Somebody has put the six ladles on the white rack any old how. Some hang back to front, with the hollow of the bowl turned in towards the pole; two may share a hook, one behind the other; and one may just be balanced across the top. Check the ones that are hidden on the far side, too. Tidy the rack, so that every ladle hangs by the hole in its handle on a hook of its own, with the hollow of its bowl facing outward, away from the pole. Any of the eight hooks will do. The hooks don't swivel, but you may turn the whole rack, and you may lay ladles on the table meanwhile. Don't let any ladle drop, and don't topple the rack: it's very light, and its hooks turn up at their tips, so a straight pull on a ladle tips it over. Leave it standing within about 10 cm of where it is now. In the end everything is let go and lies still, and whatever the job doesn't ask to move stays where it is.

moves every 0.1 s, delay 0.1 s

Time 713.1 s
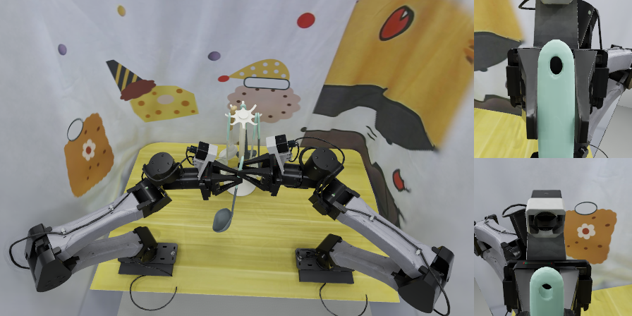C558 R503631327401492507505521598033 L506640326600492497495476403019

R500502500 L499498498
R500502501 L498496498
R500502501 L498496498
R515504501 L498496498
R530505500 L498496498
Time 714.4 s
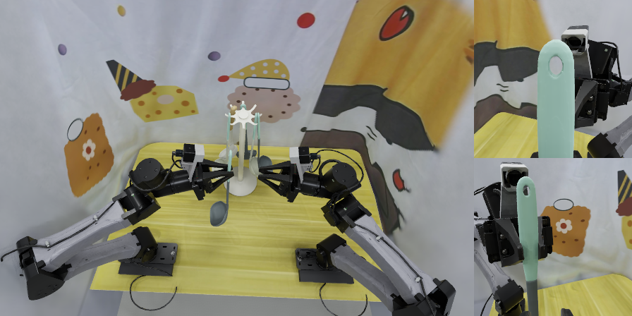C558 R517641330403490521519517597021 L499636330597489520518485403019

R508536535507530501500 L476518528503469508490
R511534534508531501500 L475517527503469509490
R514532534509532501500 L472517526502469509490
R516528531509531501500 L480514532503471507490
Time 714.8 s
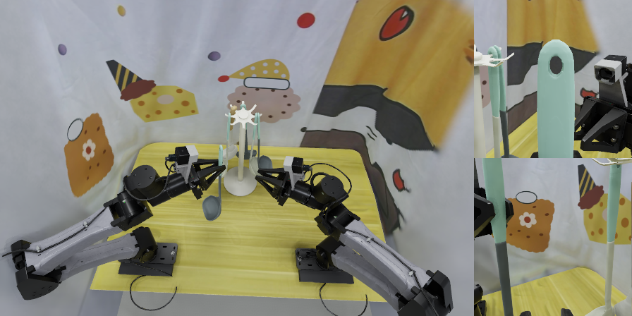C558 R517654337409490541540512591021 L493638335589492544544491410019

R516523528508528501500 L487510535503474505490
R516518525507525501500 L495507534504478504490
R514512520505520500500 L499503525504484502490
R513513517504517500500 L501498520503489500490
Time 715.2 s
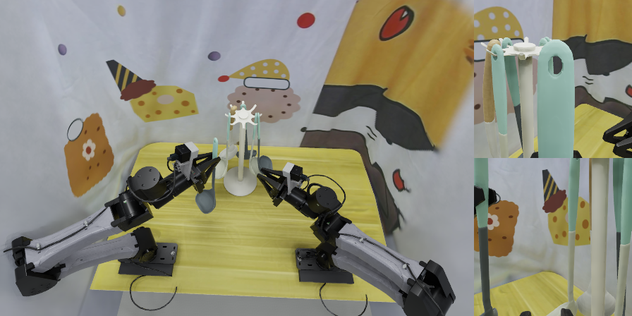C558 R520660342420486558558505581021 L489641344577497563563497423019

R513513514503515499500 L502493514503492498490
R512516512502514499500 L502490512502495497490
R511515510502512499500 L503487510503496497490
R510515509501511499500 L503484510503496496490
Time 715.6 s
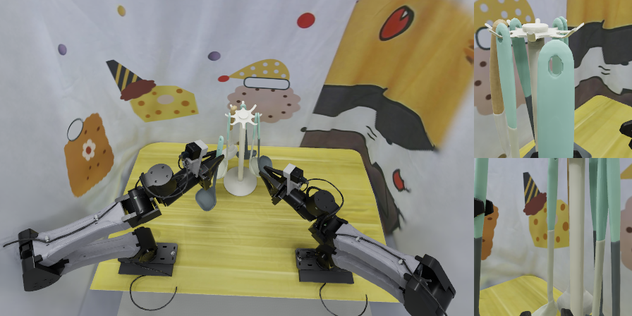C558 R522662345426483566566502575021 L491646348574502568568500426019

R510516509501511498500 L502483511503496496490
R509515508501511498500 L502483512503496496490
R509515507500510498500 L501483510503496496490
R508512506500508499500 L500483506503497495490
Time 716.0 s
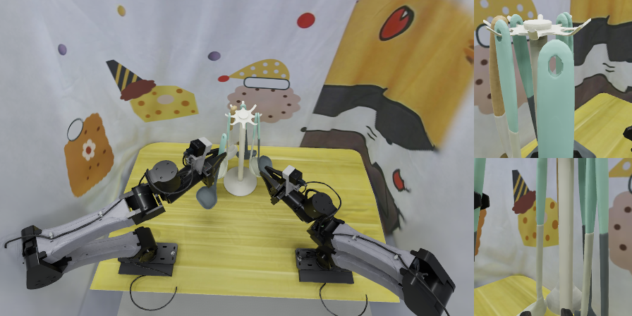C558 R523664346431483570571501571021 L493646351572505569569501428019

R508511505499506499500 L499483504504498495490
R506511504499505499500 L499483503504498495490
R505511503499504498500 L499483503504498495490
R505511503499504498500 L499483503503498495490
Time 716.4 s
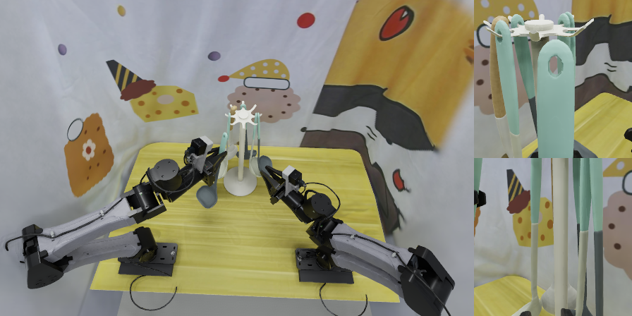C558 R523664347432482571573500569021 L493646351572505569569501428019

R505512503498504498500 L499483503503498494490
R505512503498504498500 L499483503503498494490
R505513503498504498500 L499485503503498495490
R505513503498504498500 L499485503503498495490
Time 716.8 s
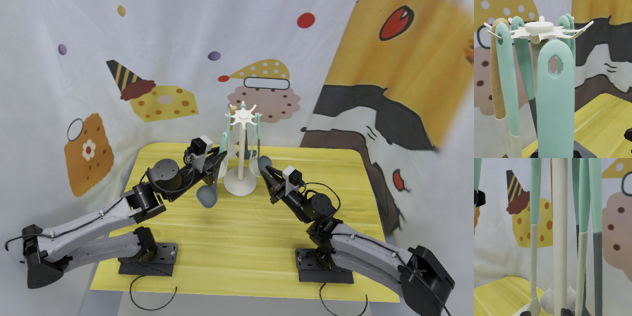C558 R523664347433482572573500569021 L493645351572505569569501428019

R505513503498504498500 L499485503503498495490
R505512503498504498500 L499485503503498495490
R505513503498504498500 L499485503503498495490
R504511502498503498500 L499486503503498495490
R503508502499502499500 L499489502502498496490
R502508502 L499493501501499497490
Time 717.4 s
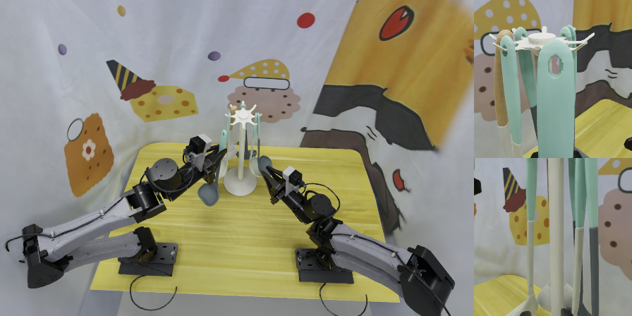C558 R524665347433483573574500568021 L493643352571501570570500429019

R502508502 L500497501
R502508501 L500498500
R503508501499502498500
R503508501499502498500
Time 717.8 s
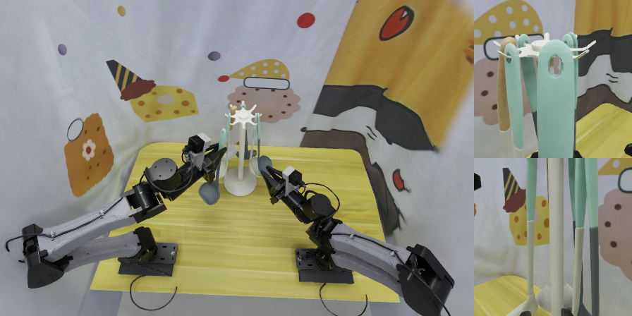C558 R524666348434482573574500568021 L493642352571500571571500429019

R503507501499502498500
R503507501
R503507501
R503508501498502499500
R503508501
R503508501498502499500
R503508501498502499500 L501500505500499501490
R503508501498502499500 L501500508499498501490
R502507501 L502500509
R501504501 L502500508499498501490
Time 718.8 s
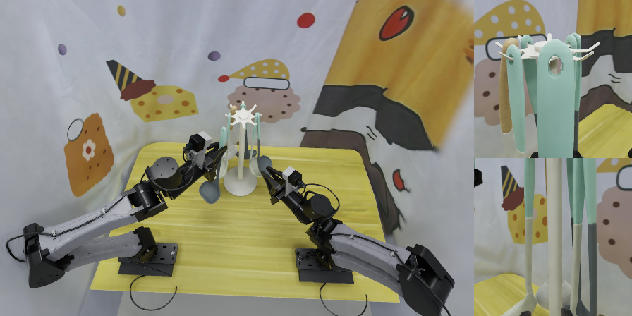C558 R524667348434483573574500567021 L493642354570500572572500430019

R501502501 L502500508
L502500507499498501490
L502500508
L503500507499499501490
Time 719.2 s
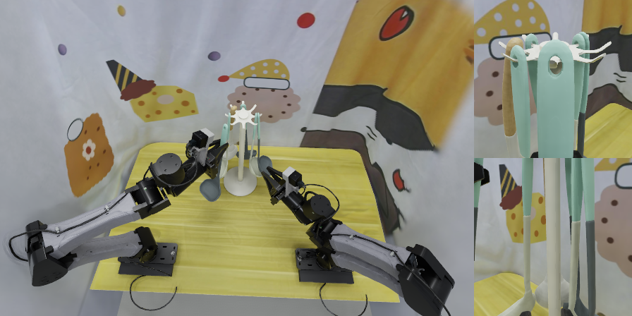C558 R525667348435484574575500566021 L494642356568502573573500432019

L502501506
L501500503
R500502500
R500502500
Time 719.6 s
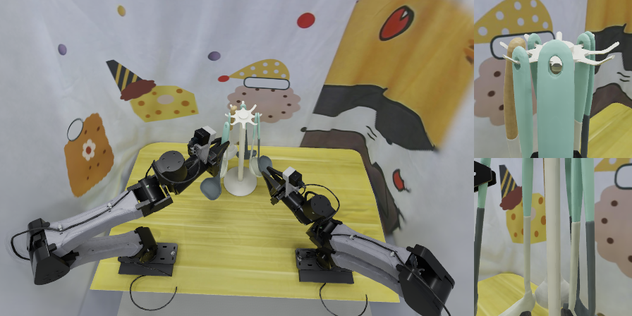C558 R525667348435483574575500566021 L495642358568502574574501432019

R500502500
R500503501
R499503501
R499503500
R499503500 L501502499
